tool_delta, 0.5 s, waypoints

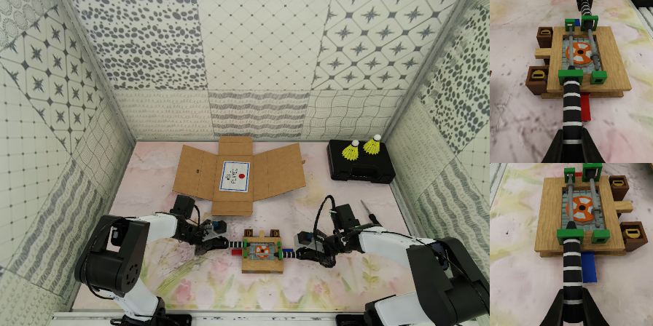R 177 835 308, -75 66 0, 1 1 100, 18. L -71 834 345, 81 58 -3, -2 -2 -100, 18. Camera 882, 0 77 64, 100 0 0

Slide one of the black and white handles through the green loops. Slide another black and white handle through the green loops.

R499505501498498499482 L499494500502499502482
